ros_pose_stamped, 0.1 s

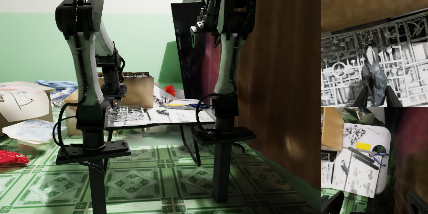R 281 -269 302, 49 1 -87, -1 -100 -1, 94. L 298 123 57, 45 -12 -88, -33 -94 -4, 27. Camera -696 211 315, 93 -27 -26, -28 -96 -1
right_pose: {position: {x: 0.2809, y: -0.2694, z: 0.3023}, orientation: {x: -0.968, y: 0.005, z: -0.251, w: 0.005}}
right_gripper: {position: 0.0940}
left_pose: {position: {x: 0.2979, y: 0.1230, z: 0.0570}, orientation: {x: 0.956, y: -0.166, z: 0.241, w: 0.021}}
left_gripper: {position: 0.0269}

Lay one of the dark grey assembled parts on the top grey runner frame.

left_pose: {position: {x: 0.2932, y: 0.1200, z: 0.0454}, orientation: {x: 0.957, y: -0.175, z: 0.229, w: 0.039}}
left_gripper: {position: 0.0065}
